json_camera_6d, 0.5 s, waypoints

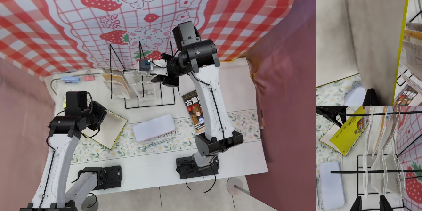R -16 -100 645, -65 16 74, -7 -99 16, 24. L -230 30 775, 22 -12 97, 48 -85 -21, 0. Camera 910, 0 -22 -98
{"right": {"position": [-0.016, -0.100, 0.645], "rotation": [-0.757, -0.053, -0.651, -0.067, -0.985, 0.158], "gripper": 0.024}, "left": {"position": [-0.230, 0.030, 0.775], "rotation": [-0.850, -0.509, 0.135, 0.476, -0.853, -0.214], "gripper": 0.000}}

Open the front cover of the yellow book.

{"right": {"position": [-0.020, -0.097, 0.656], "rotation": [-0.769, -0.055, -0.637, -0.070, -0.983, 0.169], "gripper": 0.024}, "left": {"position": [-0.239, 0.037, 0.767], "rotation": [-0.817, -0.569, 0.093, 0.545, -0.815, -0.200], "gripper": 0.000}}
